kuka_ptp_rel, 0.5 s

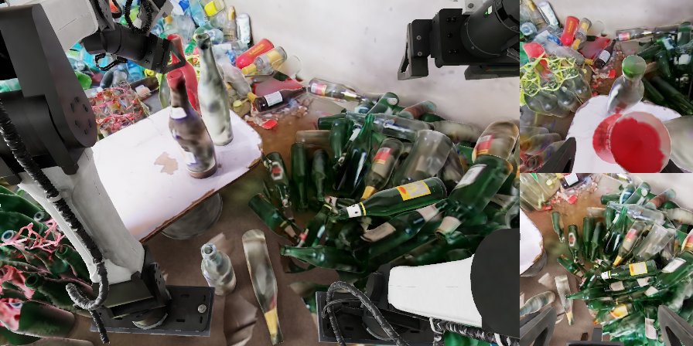R joints -12 77 99 -84 -7 -12, 276 -239 590, 49 1 -87, 3 -100 0, 94. L joints 15 108 93 -39 37 36, 489 231 474, 62 -45 -65, -56 -83 3, 61. Camera -83 -1 832, 58 3 -81, 4 -100 -1

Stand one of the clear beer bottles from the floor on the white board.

L: PTP_REL {A1 1.95, A2 -9.50, A3 0.05, A4 -9.10, A5 4.09, A6 8.28}
L: GRIP(68.9)
